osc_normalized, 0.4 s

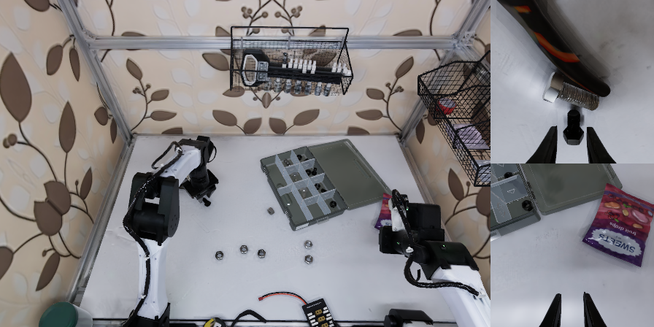R 236 -316 126, 57 -3 -82, -5 -100 0, 20. L 419 223 33, -1 -1 -100, 63 -78 0, 28. Camera -121 64 881, 63 2 -78, 1 -100 -1

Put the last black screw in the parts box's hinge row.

[0.000, 0.000, 0.000, 0.000, 0.000, 0.000, 0.57, 0.000, -0.001, -0.052, 0.000, 0.000, 0.000, 0.42]
